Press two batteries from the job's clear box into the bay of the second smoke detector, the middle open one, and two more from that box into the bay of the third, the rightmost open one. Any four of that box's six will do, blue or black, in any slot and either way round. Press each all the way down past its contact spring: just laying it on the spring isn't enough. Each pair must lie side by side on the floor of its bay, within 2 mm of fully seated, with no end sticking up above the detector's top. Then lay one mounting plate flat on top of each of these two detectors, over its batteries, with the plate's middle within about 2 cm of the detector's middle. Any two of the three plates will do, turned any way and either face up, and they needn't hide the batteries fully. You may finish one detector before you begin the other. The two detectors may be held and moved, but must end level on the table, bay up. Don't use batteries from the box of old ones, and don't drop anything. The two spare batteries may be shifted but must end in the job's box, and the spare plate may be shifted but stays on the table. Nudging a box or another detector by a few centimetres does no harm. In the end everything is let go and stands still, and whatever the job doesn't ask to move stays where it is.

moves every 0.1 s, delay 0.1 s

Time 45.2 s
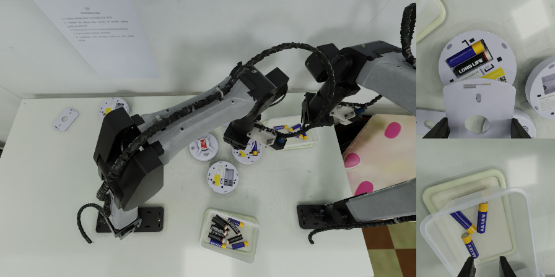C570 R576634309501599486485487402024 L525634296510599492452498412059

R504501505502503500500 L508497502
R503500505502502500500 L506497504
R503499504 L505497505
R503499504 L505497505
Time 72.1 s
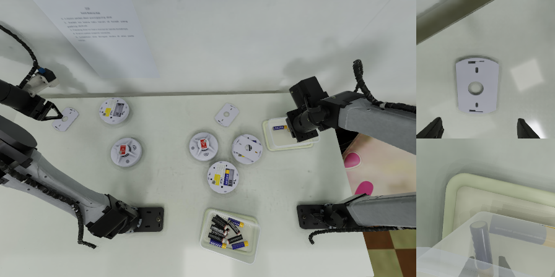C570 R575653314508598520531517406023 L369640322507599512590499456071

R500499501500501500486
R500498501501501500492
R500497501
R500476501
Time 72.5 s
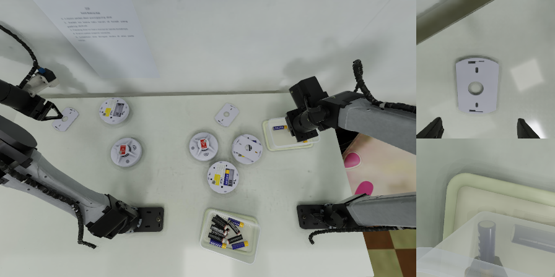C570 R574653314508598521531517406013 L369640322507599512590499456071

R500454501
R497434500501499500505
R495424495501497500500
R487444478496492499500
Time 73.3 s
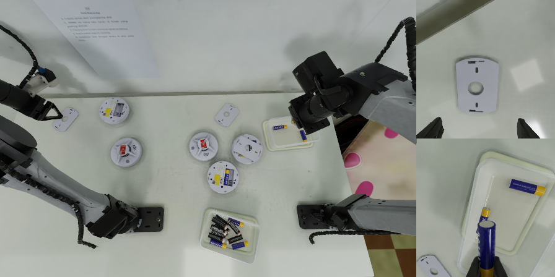C570 R567630310506598519541515410013 L369640322507599512590499456071

R475491472496484501500
R473491472496483501500
R471492471497482501500
R473492474497484501500
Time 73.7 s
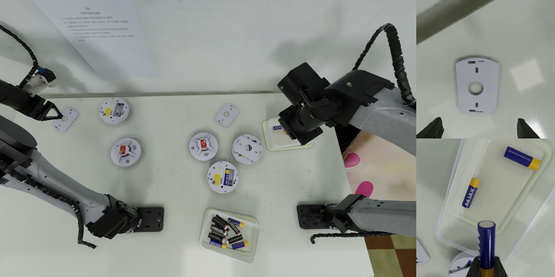C570 R558630301503599514556509418013 L369640322507599512590499456071

R472492473497483501500
R472492473496483501500
R475494475496484501500
R473497473495483501500
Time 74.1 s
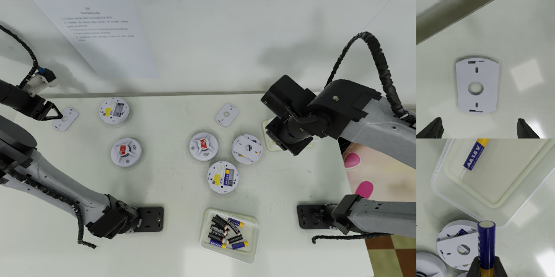C570 R548628293500599511570508429013 L369640322507599512590499456071

R472499471494482500500
R474498474495484500500
R472497473495483500500
R472497472495482500500
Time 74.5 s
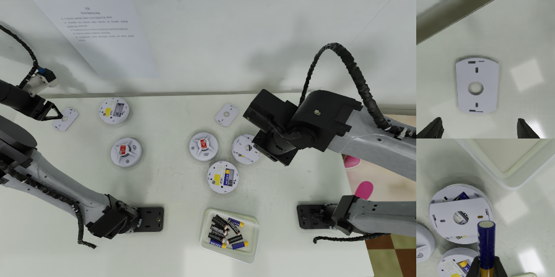C570 R539628286498600506581506441013 L369640322507599512590499456071

R475498474495484499500
R474499472494483499500
R473498471494482499500
R476498473495483500500
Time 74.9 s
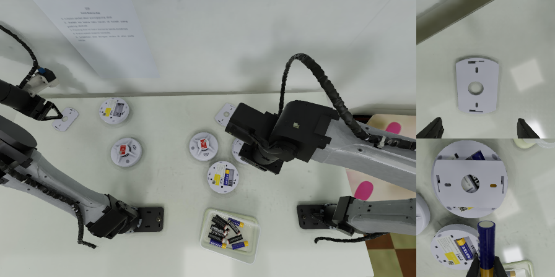C570 R531628279497600502588504453013 L369640322507599512590499456071

R475500471495482500500
R476502472495483499500
R476502473495483499500
R483509480496488499500
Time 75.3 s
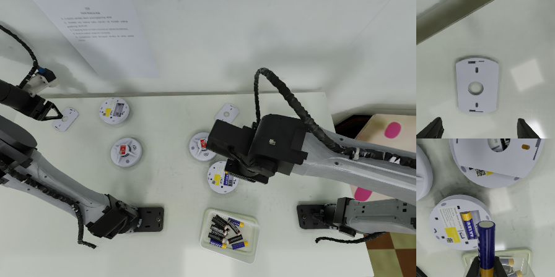C570 R521629270497600497596502471013 L369640322507599512590499456071

R492514487497492500500
R497516491498495500500
R498518492498496500500
R498517493498496499500
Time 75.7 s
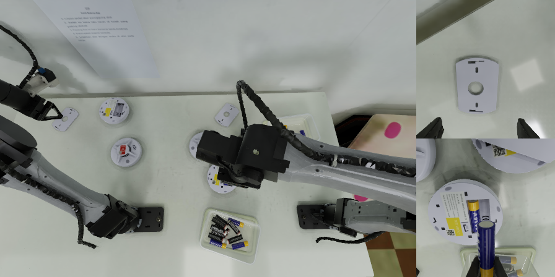C570 R518632267498600494598501478013 L369640322507599512590499456071

R497515493499496500500
R498513493499496500500
R499512493499496500500
R498512493499497499500
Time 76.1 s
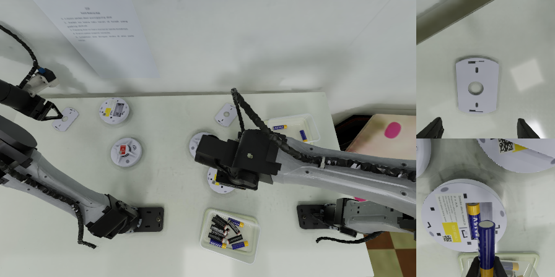C570 R517636266497600494598501480013 L369640322507599512590499456071

R499512494499497499500
R500510494499497499500
R502507494
R502504494
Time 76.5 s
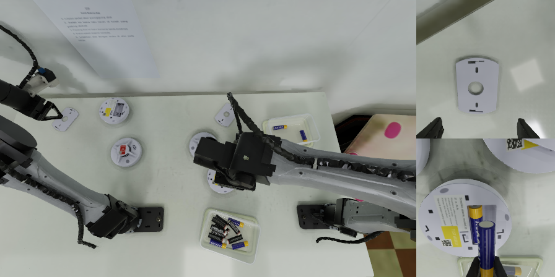C570 R516638266497600494598501481013 L369640322507599512590499456071

R502504494
R502503494
R502503494
R502503495
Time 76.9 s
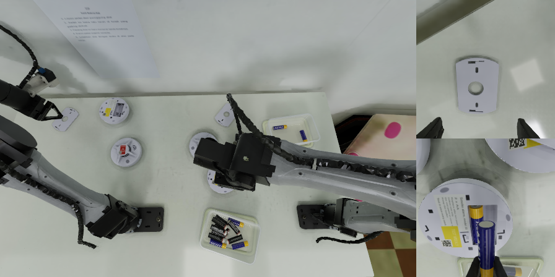C570 R516639266497600493598502481013 L369640322507599512590499456071

R502502497
R501501499
hold
hold
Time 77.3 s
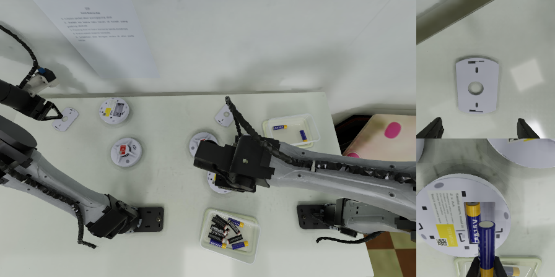C570 R517639265498600493598501483013 L369640322507599512590499456071

R501505501
R502509502499501500500
R502509502
R500509503
R498508503
R499509503
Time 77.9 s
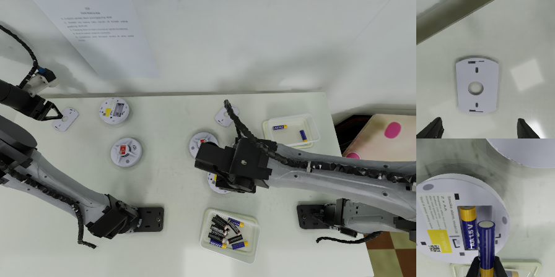C570 R517642264499600492599500483013 L369640322507599512590499456071

R499507504
R499505505
R500503508
R502502510
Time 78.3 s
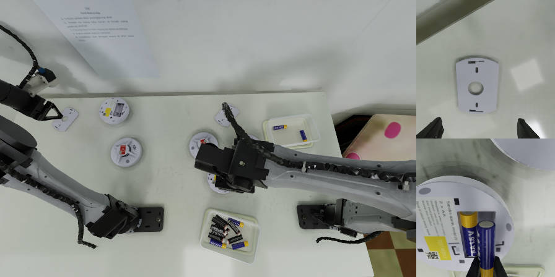C570 R517644264498600492599500484013 L369640322507599512590499456071

R502502509
R502501507
R501501504
R501501504
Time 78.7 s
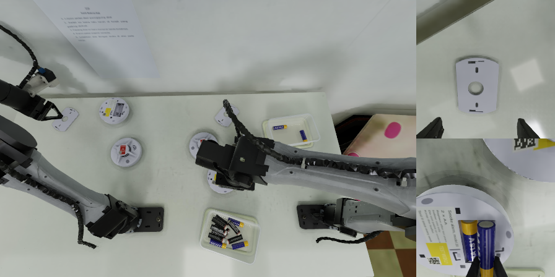C570 R517644266498600492599501483013 L369640322507599512590499456071

R501501504
R501501504
R501501503
hold
hold
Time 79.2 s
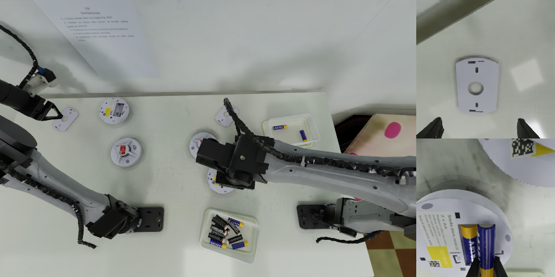C570 R518644267498600492599501483013 L369640322507599512590499456071

hold
R500498500500500500514
R500496500500500500508
R500489500
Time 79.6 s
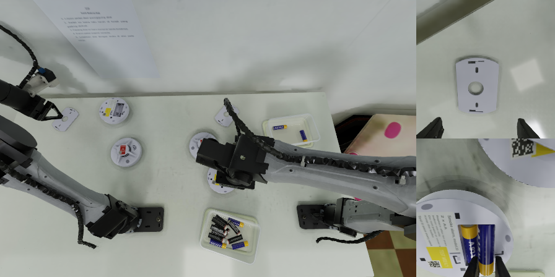C570 R518644267498600492599501483020 L369640322507599512590499456071

R500483500
R497484502499508498500
R493487504499515496500
R492493505498522494500
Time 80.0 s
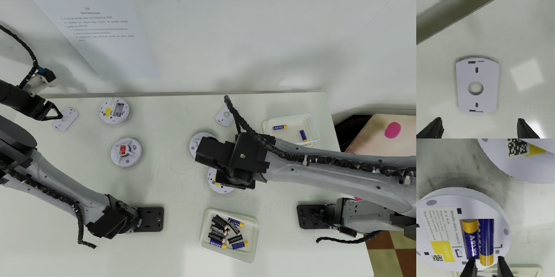C570 R517642267499600491598500481021 L369640322507599512590499456071

R494498504497525492500
R496499503497526491513
R495497503497527492513
R497496501497521494508
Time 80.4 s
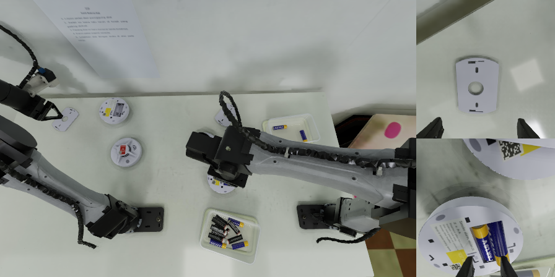C570 R514643269503599490593494463027 L369640322507599512590499456071

R498496501497521494516
R498496501497522493516
R497496501498519494508
R499496499498514495500
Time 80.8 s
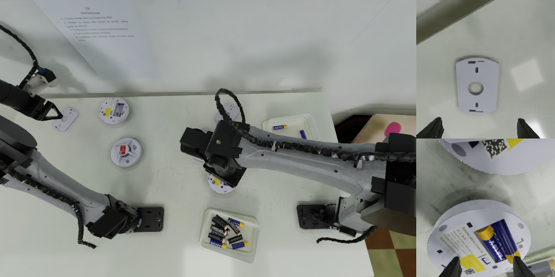C570 R512643270506599486582487444049 L369640322507599512590499456071

R502495497499508496500
R502495498499505497500
R502495498499503498500
R502496498499503498500
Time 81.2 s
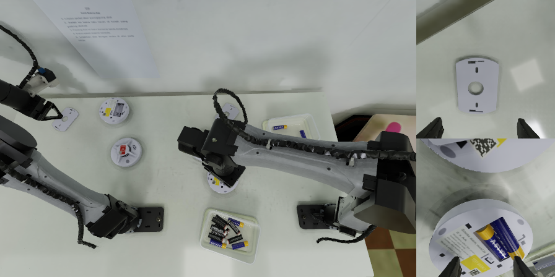C570 R512643270507599485577485438049 L369640322507599512590499456071

R502496498
R501497499
hold
hold
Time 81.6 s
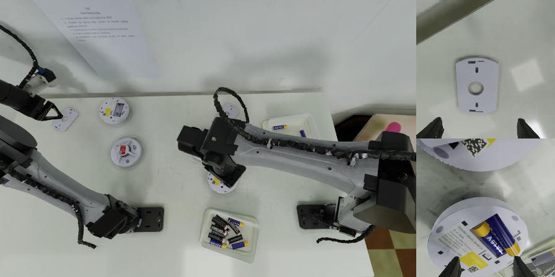C570 R512642270508598484575483436049 L369640322507599512590499456071

hold
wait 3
R499503500 L499514503500501501500
R498505499501499500500 L498525506
R498506499 L497530507500502501500
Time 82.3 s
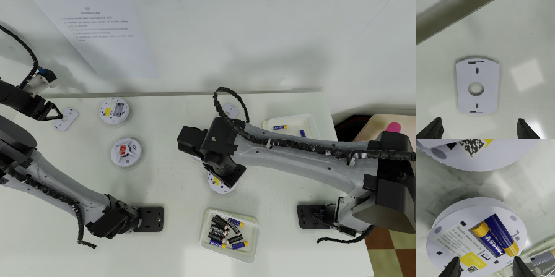C570 R512642270509598484575483436049 L369641322507599512590499456071

R498510500 L495530507
R498514501 L496531506
R499514501 L498527503
R500516501 L499523502
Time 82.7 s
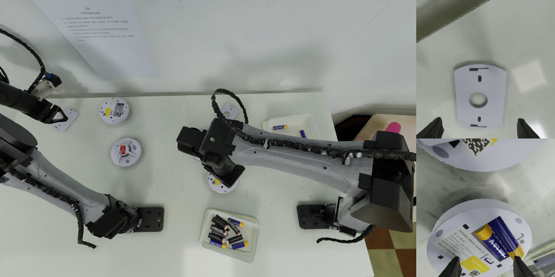C570 R512644270509598484575483436049 L368647323506599513590500456071

R500516501 L499519502
R500519501 L500519502
R500519501 L500517501
R500520501502499500500 L501518501
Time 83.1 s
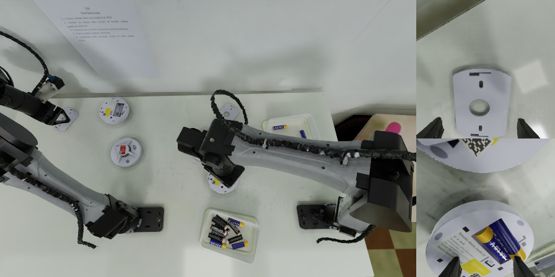C570 R512644270509598484575483436049 L368650323505599513590501456071

R500520500502499501500 L501519501
R500520500 L502518500498502498500
R501521501504499503500 L502516500498502498500
R501521501506499505500 L502513500
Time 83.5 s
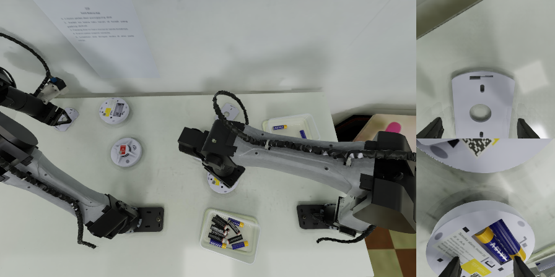C570 R512644270507599485575485436049 L367652323505599513590501456071

R502521501509499507500 L502511500
R502522501510499507500 L502511500
R502521501511499507500 L502510500
R503520501510499506500 L501506500
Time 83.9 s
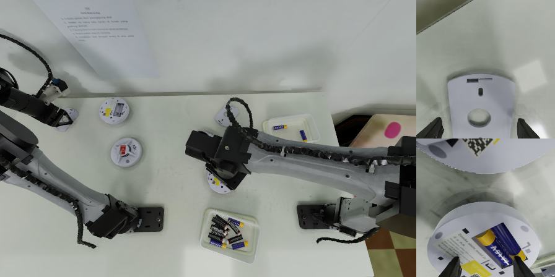C570 R512645270497600491576496435049 L368654323506599512589500455071

R503519501508499503500 L501502500
R503518501505499500500
R503518501504499498500
R504518500503499498500
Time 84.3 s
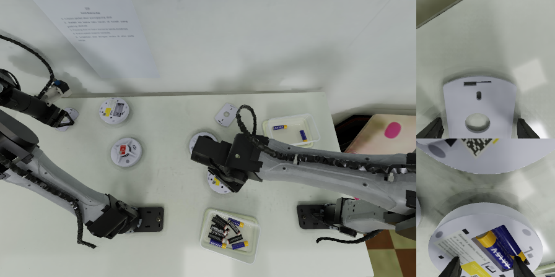C570 R512645270492600496576504435049 L368655323507599512589499454071

R505518500503499497500
R505518500503499497500
R505518500503499497500
R505518500503499497500
R505508500502499497500 L501499501500500500483
R505499500502499497500 L501499501500500500483
R504490501503499498500 L501498500500499500491
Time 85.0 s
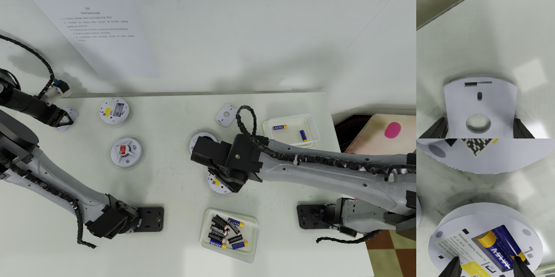C570 R512645270492600496576504435049 L368655323507599512589500454062

R503482501503499498500 L501498499
R501477502503499499500 L500483499
R500475502503499500500 L500468499
R502476501503499500500 L500454499500499500506
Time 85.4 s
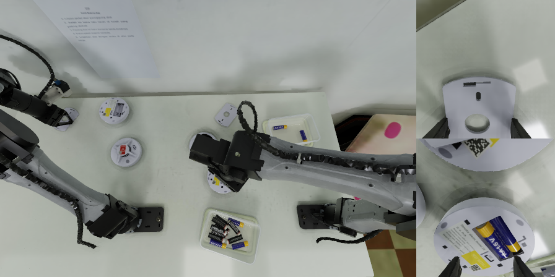C570 R512642270494600496576502435049 L368655324507599512589500454059

R505476502503499500500 L503444499
R506475503504499500500 L510441495
R507473505504500501500 L515441492
R510474507505500501500 L525451487
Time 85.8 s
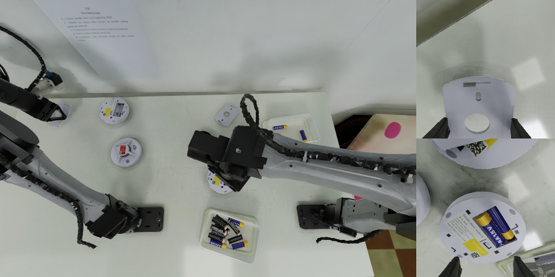C570 R513637270496600495576500435049 L369644323508599511588498453059

R513475508505499502500 L533463484
R516477509505499501500 L541475479
R512482510505499502500 L527481487502497502500
R513486510505498501500 L523485491503496503500
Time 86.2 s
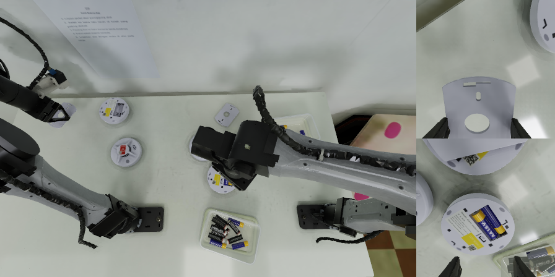C570 R516633271497600496576500435049 L381636318510599509587496451059

R515488510505498501500 L523487491504496503500
R518489511505498500500 L532489486503496503500
R516491509505498500500 L523485493504496504500
R517492508505498500500 L522484494505496504500
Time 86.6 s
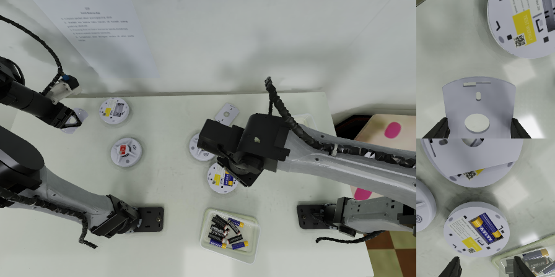C570 R518631273497600497575500434049 L390637313511599507587494452059

R518494508505498500500 L523487492504495504500
R521493510505498499500 L532490485503495503500
R517493509505498500500 L523488491503496503500
R517493509505497500500 L522487492504496504500
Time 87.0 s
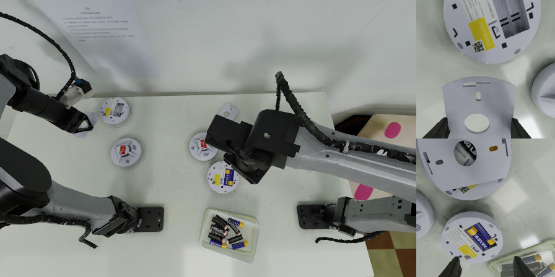C570 R523630275499600498575500434049 L403635309510599508587495451059

R518494509505497499500 L523489491504495504500
R521493510505498499500 L532492485503495503500
R517494509505498500500 L523490491503495503500
R518494508505497500500 L522490492503495503500
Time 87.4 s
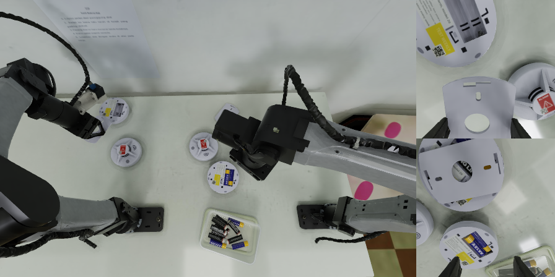C570 R527630277500600499575500434049 L412635305509599509587496451059

R518494508505497499500 L524492490503494503500
R520494510506497499500 L533494484502494502500
R517494508505498499500 L524491490503495502500
R518494508505498499500 L522491491503494502500
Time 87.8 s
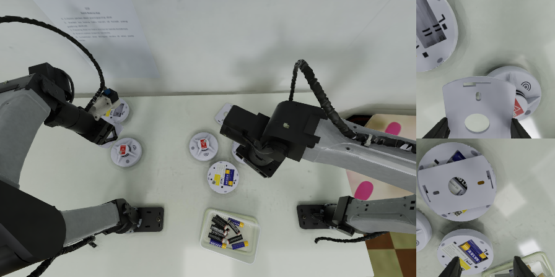C570 R531629278501600500575500434049 L422635301509599509587497451059

R518494509505498499500 L525493489502494502500
R521495510506498499500 L533495483502494502500
R517495508505497499500 L524493489503494502500
R517494508505497499500 L522492489502493502500
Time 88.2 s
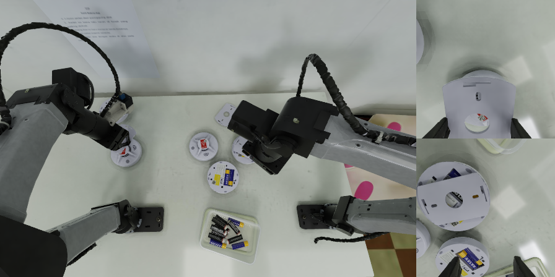C570 R536629281502600502575499434049 L434634297509599510586498449059

R518494509505497499500 L525494488502492502500
R522495510506498498500 L533495483501493502500
R518495507505497499500 L523494487502493501500
R518495507505497498500 L521494489502491501500
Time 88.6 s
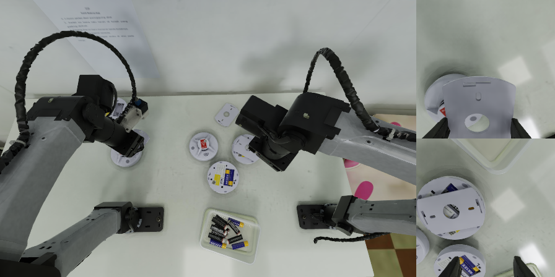C570 R539628282503600503575499434049 L444634293508599510586498449059

R518495508505497498500 L523496488501491502500
R522496509505498498500 L533496484501493502500
R518496507505498499500 L523495489502492501500
R518495507505497499500 L521494490502490501500
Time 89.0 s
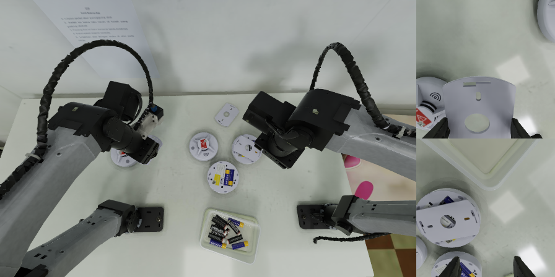C570 R544628284505600504575499434049 L456633288508599509585498448059

R518495508506497498500 L523495489502490501500
R521495510506497498500 L533495485502492501500
R518496508505497498500 L522495490503492501500
R518496507505497498500 L521495492503490501500
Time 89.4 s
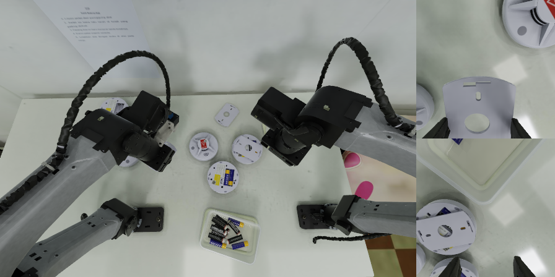C570 R548627286506600505575499434049 L467633283508599509585497448059

R518496507505497498500 L524495492503489501500
R521496508505498497500 L533495489503491501500
R517495507505498498500 L525494495504491500500
R518495508505497498500 L526491499505490499500
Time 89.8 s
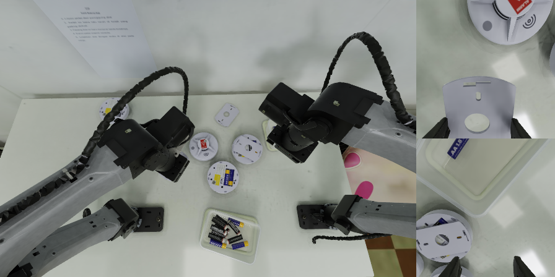C570 R552627288507600506575499434049 L476634276506600506585498448059

R519496508505497498500 L531490500506490498500
R522496509506497497500 L540490497506492498500
R517496507505497497500 L531491500505492498500
R517496507505497497500 L530491501506491498500
